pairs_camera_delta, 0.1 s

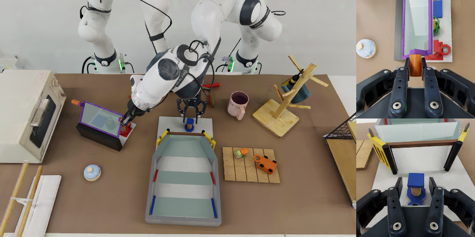R 54 12 1006, -9 99 -9, -99 -9 6, 51. L -208 11 890, -53 44 72, 37 -64 67, 20. Camera 886, 1 -58 -82

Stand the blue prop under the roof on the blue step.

R: position x=+0 y=+0 z=+0 grip=-1 | L: position x=+0 y=+0 z=+0 rotation rx=+0.0 ry=+0.1 rz=+0.0 grip=-20
